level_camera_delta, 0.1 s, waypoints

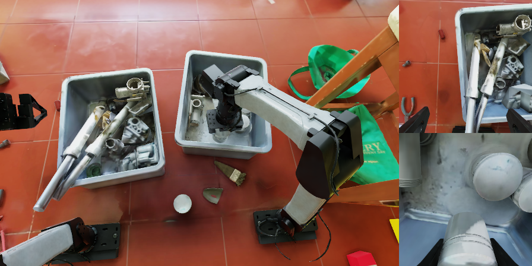R 103 618 265, 1 100 -6, 99 0 14, 56. L -375 409 203, -3 90 43, 99 -2 11, 95. Camera 719, 4 92 38, 100 -5 0

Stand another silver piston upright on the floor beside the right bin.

R514424487517498510461 L500500500
